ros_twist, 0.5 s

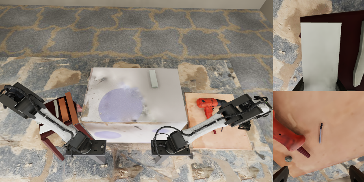R 160 -658 103, 3 7 -100, -53 -85 -7, 93. L 226 592 102, 19 9 -98, 44 -90 0, 40. Camera -186 -30 1007, 55 -1 -84, 0 -100 2

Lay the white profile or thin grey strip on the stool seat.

right_twist: {linear: {x: 0.000, y: 0.000, z: 0.000}, angular: {x: 0.00, y: 0.00, z: 0.00}}
right_gripper: {position: 0.094}
left_twist: {linear: {x: 0.001, y: 0.001, z: -0.001}, angular: {x: 0.00, y: 0.00, z: -0.01}}
left_gripper: {position: 0.000}
